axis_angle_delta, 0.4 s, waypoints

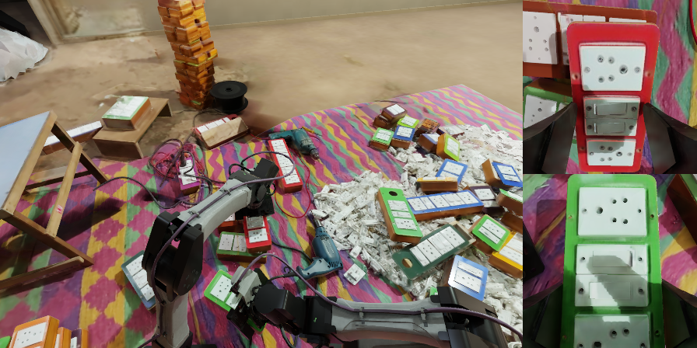R 112 58 90, 44 74 -50, 86 -51 1, 81. L 380 29 110, 47 8 -88, 17 -99 0, 69. Camera -112 1 816, 70 0 -72, -2 -100 -2

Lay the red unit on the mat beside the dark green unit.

right position: 0.0 0.0 0.0; gripper: 6.5
left position: 0.1 -0.1 -0.8; rotation: 0.43 0.90 -0.07 1.1; gripper: 1.6
